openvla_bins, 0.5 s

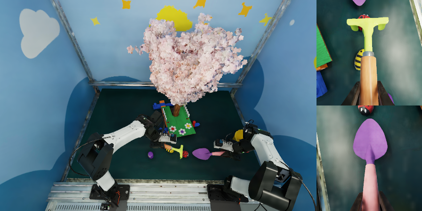R 360 268 797, -43 51 75, 20 -75 63, 22. L 31 228 814, 49 63 60, -18 75 -64, 22. Camera 870, 1 -64 -77

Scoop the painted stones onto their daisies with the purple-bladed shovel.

128 128 128 129 127 127 0 128 128 128 128 128 128 0
